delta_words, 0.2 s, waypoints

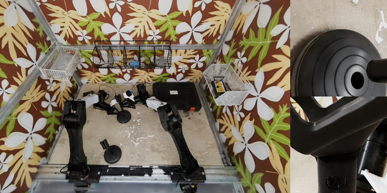R -179 741 503, -94 11 -33, -34 -2 94, 15. L -220 855 505, 73 67 -10, 37 -52 -77, 0. Camera 889, -1 79 62, 100 2 0

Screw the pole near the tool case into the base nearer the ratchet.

R right 1 down 19 near 8 tipnear 2 ccw 2 tipleft 1 close 15 L left 8 down 27 near 11 tipnear 3 tipleft 4
